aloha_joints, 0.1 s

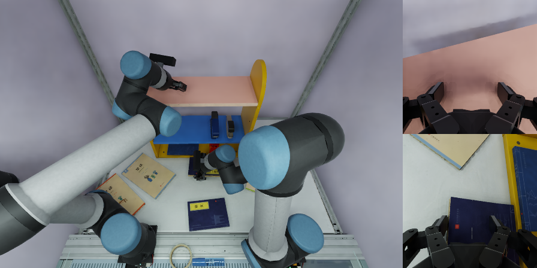R joints -158 -70 142 -184 -69 -66, 334 67 39, 20 46 -86, 98 -2 22, 62. L joints -216 -106 113 -140 -79 -12, 519 153 432, 65 -23 -73, -34 -94 0, 78. Camera -133 32 898, 64 1 -77, 0 -100 -1
[-3.772, -1.843, 1.973, -2.438, -1.378, -0.211, 0.92, -2.764, -1.229, 2.476, -3.211, -1.207, -1.154, 0.73]

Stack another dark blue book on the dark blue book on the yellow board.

[-3.773, -1.839, 1.983, -2.429, -1.380, -0.212, 0.92, -2.709, -1.164, 2.550, -3.567, -1.307, -1.171, 0.73]
